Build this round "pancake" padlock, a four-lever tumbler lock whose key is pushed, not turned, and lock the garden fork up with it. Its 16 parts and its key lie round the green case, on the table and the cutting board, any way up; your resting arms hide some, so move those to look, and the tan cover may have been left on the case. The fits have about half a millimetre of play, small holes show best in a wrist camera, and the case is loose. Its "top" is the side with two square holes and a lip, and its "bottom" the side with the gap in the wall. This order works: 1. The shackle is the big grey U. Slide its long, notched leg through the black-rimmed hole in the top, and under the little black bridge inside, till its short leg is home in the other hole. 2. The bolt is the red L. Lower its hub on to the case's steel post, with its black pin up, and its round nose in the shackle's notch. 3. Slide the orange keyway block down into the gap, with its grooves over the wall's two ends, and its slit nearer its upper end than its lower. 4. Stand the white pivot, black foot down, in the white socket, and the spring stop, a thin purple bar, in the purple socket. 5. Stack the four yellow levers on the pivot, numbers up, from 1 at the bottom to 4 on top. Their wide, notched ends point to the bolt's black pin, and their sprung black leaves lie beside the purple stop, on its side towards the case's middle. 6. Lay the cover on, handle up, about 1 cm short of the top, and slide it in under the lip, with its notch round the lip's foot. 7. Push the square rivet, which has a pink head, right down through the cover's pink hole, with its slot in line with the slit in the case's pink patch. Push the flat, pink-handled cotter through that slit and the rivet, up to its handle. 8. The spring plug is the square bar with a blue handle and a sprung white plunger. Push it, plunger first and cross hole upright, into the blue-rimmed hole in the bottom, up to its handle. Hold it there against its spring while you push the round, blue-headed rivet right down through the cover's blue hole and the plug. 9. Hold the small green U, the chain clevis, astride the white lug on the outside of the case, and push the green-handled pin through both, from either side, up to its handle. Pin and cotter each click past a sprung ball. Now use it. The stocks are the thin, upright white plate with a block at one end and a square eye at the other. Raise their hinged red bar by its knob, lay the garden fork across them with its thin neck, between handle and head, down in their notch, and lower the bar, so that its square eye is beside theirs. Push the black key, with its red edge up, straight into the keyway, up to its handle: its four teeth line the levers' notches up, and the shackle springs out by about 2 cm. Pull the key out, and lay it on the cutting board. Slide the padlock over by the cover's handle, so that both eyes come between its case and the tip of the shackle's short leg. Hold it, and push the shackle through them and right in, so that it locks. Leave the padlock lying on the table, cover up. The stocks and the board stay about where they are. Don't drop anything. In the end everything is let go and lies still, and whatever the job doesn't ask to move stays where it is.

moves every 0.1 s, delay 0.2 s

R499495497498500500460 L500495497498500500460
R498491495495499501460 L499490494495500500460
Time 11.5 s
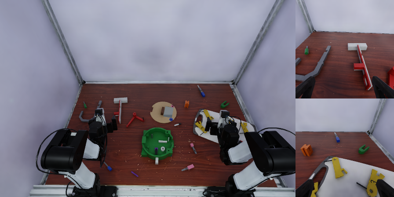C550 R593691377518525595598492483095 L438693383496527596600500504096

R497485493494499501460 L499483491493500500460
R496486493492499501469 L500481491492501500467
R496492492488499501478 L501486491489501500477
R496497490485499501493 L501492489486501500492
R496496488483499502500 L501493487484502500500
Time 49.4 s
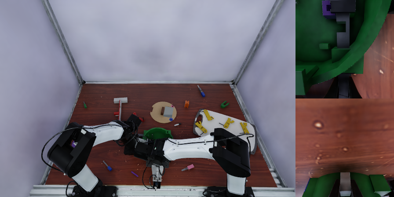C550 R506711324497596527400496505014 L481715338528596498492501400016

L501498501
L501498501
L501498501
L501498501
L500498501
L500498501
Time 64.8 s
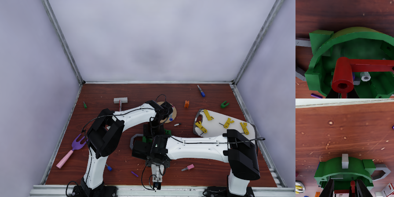C550 R506697320498596527400496505033 L505703352499600499600501502011

hold
hold
hold
hold
hold
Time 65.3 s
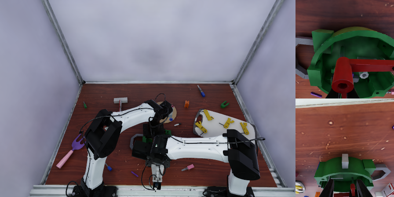C550 R506697320498596527400496505033 L505702352500600500600500502011

L498503501500498500490
L496505501500496500490
L496507501500496500490
L498507502
L500504503
L500501503
L500501503
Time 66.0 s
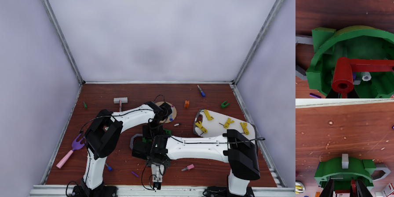C550 R506697320498596527400496505033 L505704351500600500600500505011

L499501502
L499501502
L499501502
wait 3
L499502501
L499504501
L499505501
L499507500
L499506499
L499506499
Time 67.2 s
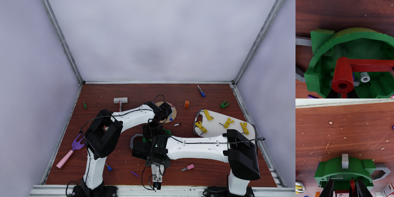C550 R506697320498596527400496505033 L505704351501600500600499505011

L499505499
L499504499
L498504499
L498504499
L498504499
L499503500
L499503500
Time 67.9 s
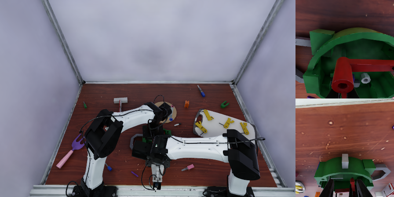C550 R506697320498596527400496505033 L505705351501600500600499505011

L499503500
L499503500
L500503500
L500502500
hold
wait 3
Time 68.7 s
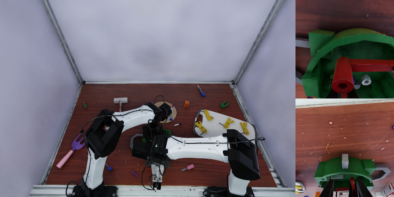C550 R506697320498596527400496505033 L505706352501600500600499506011

L500503500
L500507500
L500510500
L500511500
L500509500
L500508499
L501508499501501500490
L501508499
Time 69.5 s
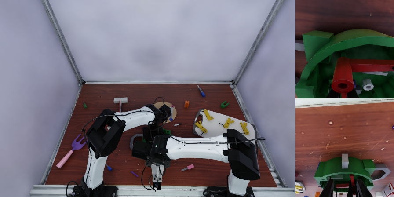C550 R506697320498596527400496505033 L505709351501600500600499506011

L501506499
L501503499
hold
hold
hold
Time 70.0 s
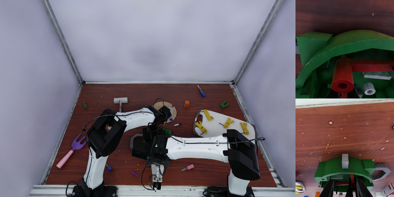C550 R506697320498596527400496505033 L505711352501600500600499506011

L500502500
L500503500
L500504500
L500505500
L500504500
L499504500
L499504499
L499504499
L499504499
L499504499
L499504499
L499504500
L499502500
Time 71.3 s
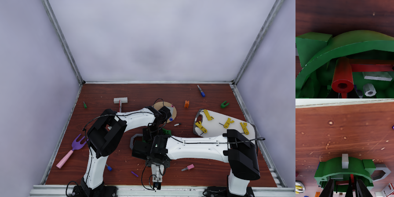C550 R506697320498596527400496505033 L505712352501600501600499505011

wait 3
L499503500
L500506500
L500509500
L500507500
hold
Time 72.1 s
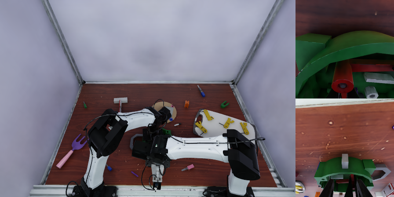C550 R506697320498596527400496505033 L505715352500600500600500505011

hold
hold
R500500500500500500506 L500501500500499500514
R500500500500500500506 L500501500500499500512
L500501500500499500510
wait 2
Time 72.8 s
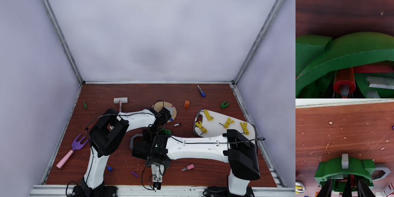C550 R506697320498596527400496505039 L504715352499600501600501506022

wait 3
L500493501
L499486502
L498472502
L499459502
R501500503500502501500 L489450503503501498500
R501500507500504501500 L479446505504501496500
R502499509500505501500 L469445505505501495500
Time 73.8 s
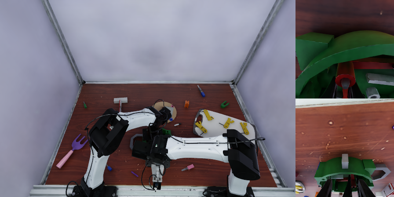C550 R506697320498596527400496505039 L504711352498600500600502506022

R502499513500508502500 L460456504504501496500
R503499518500511502500 L456469500503503498500
R503499521500513503500 L450479496501503501500
R504498525500516503500 L453488496501504501500
R504498530500519504500 L457494497501505500500
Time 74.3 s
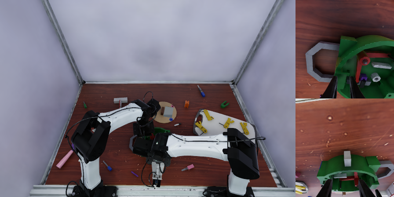C550 R508698324499596527401495513039 L489701354502600503600498510022

R502498528500518504500 L466496499502505500500
R504500531500521504500 L477499501502505499500
R507502533499523504500 L486501504502505499500
R510504537499526504500 L493496505503505498500
R512504538499527504500 L497491505504504498500
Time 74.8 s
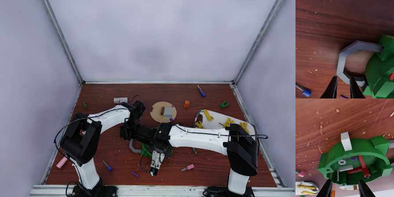C550 R511696335500596529407490535039 L475706351498600498600502509022

R512504536499527504500 L500489505504504498500
R512504535499527505500 L500488504503503498500
R513504535499528505500 L500487504503503498500
R514504534499528505500 L500487504503503498500
R515505534499528505500 L500487503503502499500
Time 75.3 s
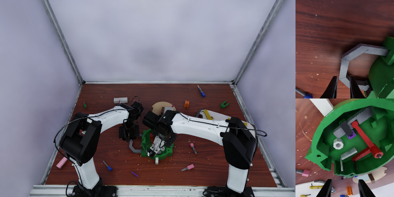C550 R518695350504596529425484564039 L474707352499600498600502507022

R516505533499528505500 L500488503503501499500
R517505532499528505500 L501491502
R517505532499528506500 L501495502
R517505531499528506500 L500498502
R518505531499528506500
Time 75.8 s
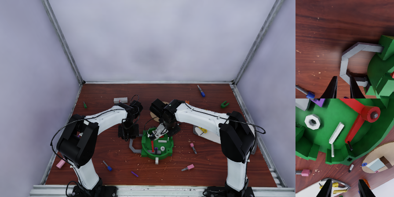C550 R526695363508595529453478585039 L474704352500600501600500505022

R518506530500528506500
R518506529500528506500
R518506528500528506500
R518506529500528507500
R519506528500528507500
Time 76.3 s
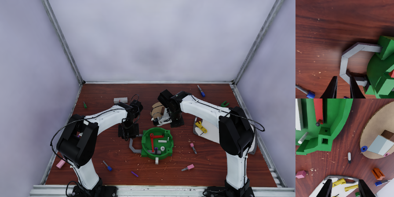C550 R534695375512595527485474596039 L474704353500600501600500505022

R519506527501528507500
R518507527501528507500
R517507526501528507500
R517507527501528507500
R518507526501529507500
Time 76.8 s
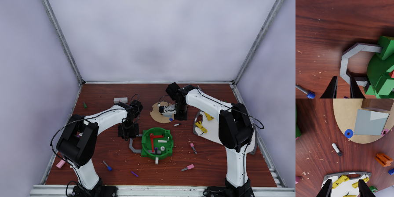C550 R543695384514596526520472594039 L474704353500600501600500505022

R517507525502529507500
R517507524502529508500
R516508524502529508500
R515508525502529508500
R514508525502529508500
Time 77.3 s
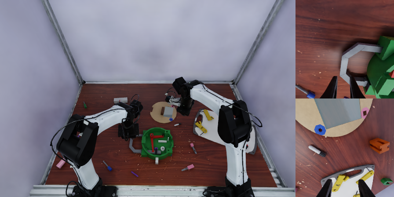C550 R551695393515596525552471580039 L474704353500600501600500505022

R513508523502528508500
R512508522502529508500
R512509522503529508500
R511509523503529509500
R510510522503529509500
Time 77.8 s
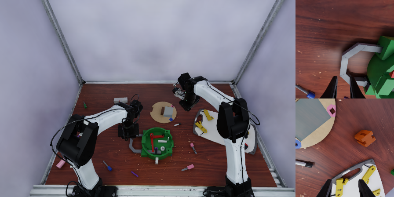C550 R557695400516596524577473557039 L474704353500600501600500505022

R508509523503529509500
R506510523503529509500
R504510522504529510500
R504511521503529510500
R503511521503530510500
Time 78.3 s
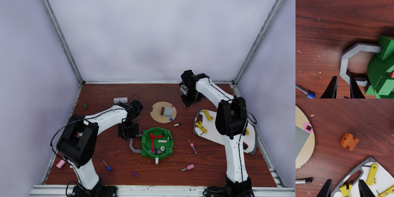C550 R560696406515596523594479528039 L474704353500600501600500505022

R502510523504528509500
R502510517503522507500
R501510514502519507500
R500510515502518507500
R500510517502519507500
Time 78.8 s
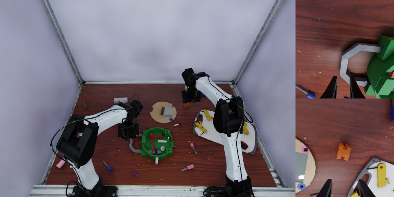C550 R560697410512597522599488500039 L474704353500600501600500505022

R502510515502515505500
R502511513501515505500
R502510513501515505500
R502510512501512504500
R503510510501509503500
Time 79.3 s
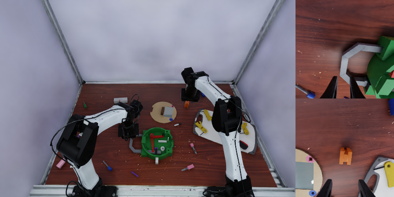C550 R559697413510597523598494483039 L474704353500600501600500505022

R504510507500506502500
R504510508500504501500
R504510508500503501500
R504510508
R504508506
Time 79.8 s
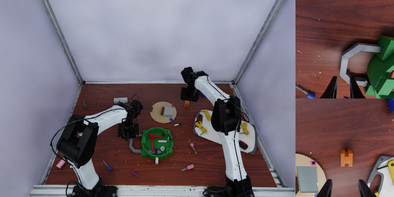C550 R559698414510597523597496477039 L474704353500600501600500505022

R502504505
R499499505
R498498504
R498498503
hold
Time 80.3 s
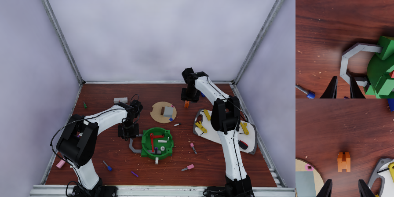C550 R560700415510597522597496475039 L474704353500600501600500505022

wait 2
R500508502
R501514505
R501515505
R502516504
R503513504
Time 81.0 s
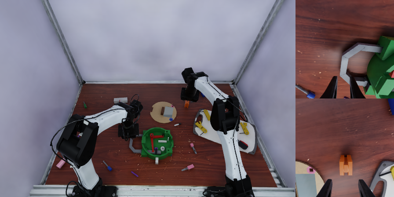C550 R560702417509597523597497475039 L474704353500600501600500505022

R503511503500499499500
R504510502
R504511501
R504513500
R505514500
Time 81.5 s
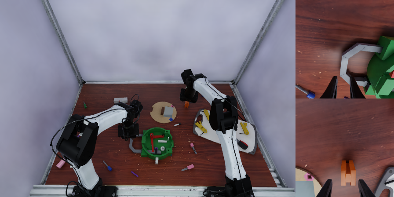C550 R559705419509597524597497475039 L474704353500600501600500505022

R505515499
R505513498
R505511497
R505509496
R505508496498499498500
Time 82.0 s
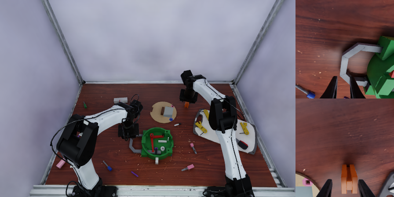C550 R559707420509596525597498475039 L474704353500600501600500505022

R505508495497499498500
R505508495497499498500
R505507495498499498500
R504505496
R502502498
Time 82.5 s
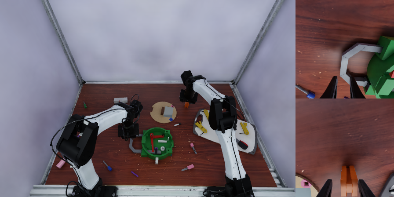C550 R560709419509597524597497475039 L474704353500600501600500505022

R500495502
R500495502
R500495502
R500495502
R499495502
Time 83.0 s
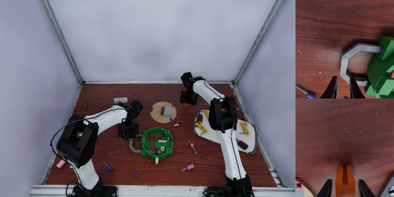C550 R561711418510597522597495476039 L474704353500600501600500505022

R499496502
R499496502
R499496502
R499496502
R499496502501500501461
R499496502501500501461
R499497501500500501479
R499497500500500501478
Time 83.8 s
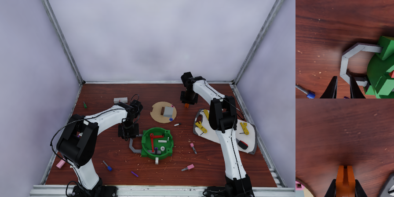C550 R561710418511597522597495476023 L474704353500600501600500505022

R499498500500500501478
R500501498
R500501498
R500501498
R500501498
R500501498
R501501498
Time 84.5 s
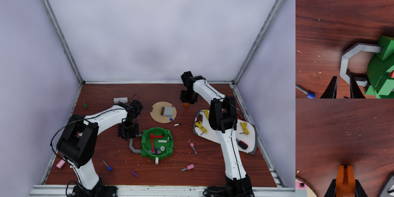C550 R560709419510597523597496476023 L474704353500600501600500505022

R501501498
hold
R501501498
hold
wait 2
R500498501
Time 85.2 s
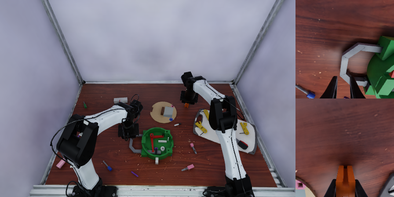C550 R561710418510597522597496476023 L474704353500600501600500505022

R499497502
R500497502
R499497502 L502496500502501500500
R499497502 L504492500504502501500
R499497502 L507488501507503501500
R499497501 L508484502509503502500
R500497502 L514481502515505503500
R500497501 L517479503519506504500
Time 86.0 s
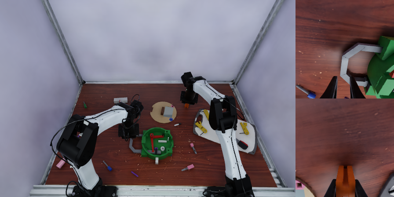C550 R561710418510597522597496476023 L475703352498600504600502503022

R500497501 L521481504522506505500
R500497502 L521485503523506505500
R498486501 L521489502524505505500
R496474500 L523489502526504504500
R488466492501499500490 L523488503526503502500
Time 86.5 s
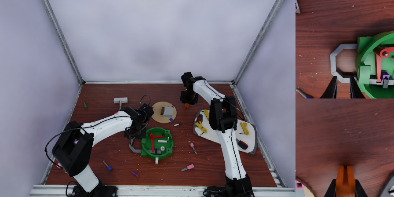C550 R561710418510597522597496476023 L484698352495596527599508491022

R480467481 L522487504525501500500
R476472473499498499490 L519487504522500499500
R470478467 L518487502521500498500
R470485463498498499490 L519488500520501497500
R473490462497499499490 L519489497520501496500
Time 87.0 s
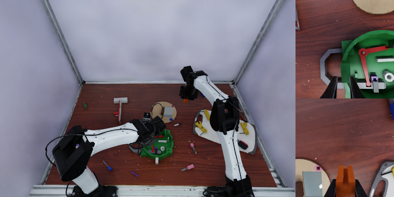C550 R554695415507596528598499478023 L494696350496586550598513486022

R482496473497500499490 L514489499516500496500
R483495474 L515488498516499495500
R483496470499500498490 L517488497517500494500
R480494461 L520490492519501494500
R482494470 L515492494515500495500
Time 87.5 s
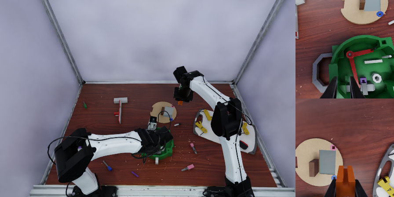C550 R545689404506596527598499481023 L501694348500576565598514484022

R482494472500500499490 L514491494515500494500
R486499468499500499490 L515492492516500494500
R485502460 L517495487517501494500
R486501470 L515496489514500495500
R485501470500500499490 L514497489514499494500
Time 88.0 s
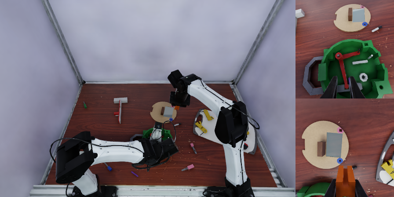C550 R538684391505596526599499484023 L508692343508564576597512480022

R489505466500500499490 L513498487515499493500
R490509458499499498490 L515499482516501493500
R490506468 L512499485513501494500
R490507470500500498490 L511499485514500492500
R493512469500500498490 L510499482515500491500
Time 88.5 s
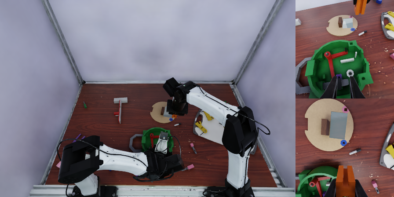C550 R532683376503597526599500489023 L515693336515552584597509476022

R495517459499500497490 L512501476516501491500
R495514468499500497490 L509500481512500492500
R496514471500500498490 L506501484512499492500
R499516475500501497490 L503501486511499492500
R502520471499500496490 L501505484511500493500
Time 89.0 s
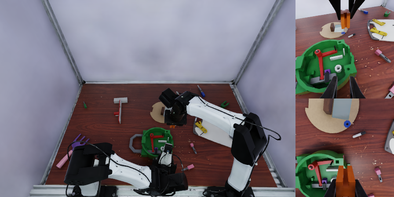C550 R528684364502597526600500492023 L520693328522539589596505474022

R500517474499500496490 L501505483510501494500
R500514480 L500502488508500494500
R501516487 L499502492507499495500
R502517492500502497490 L498503494506499496500
R503519494500501497490 L497506494505499497500
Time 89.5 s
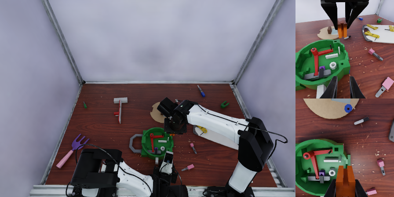C550 R528688355503597524600499493023 L522695323526530592596502472022

R502518495500501497490 L496506494505499498500
R502518495 L496506494504499498500
R502516495 L496505494504500499500
R502516495 L496505494504500499500
R502514495500500497490 L495504496504500499500
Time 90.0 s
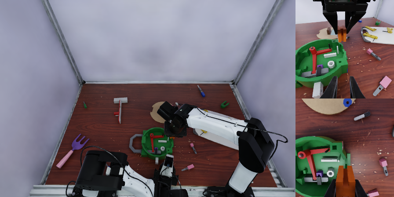C550 R528692353503597524600499493023 L523697321527527592596502472022

R502511496500500497490 L495503497503499499500
R502509497 L494502498503499500500
R502509496500500497490 L495502498
R503509496500500497490 L495502498
R503508496500501497490 L495502498
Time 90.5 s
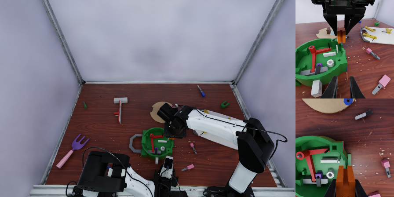C550 R528694353503597525600499493023 L523698321527526593596501472022

R502505498 L496501498
R501503500 L496501500
R501502500 L498501500
R501503500
R501503500
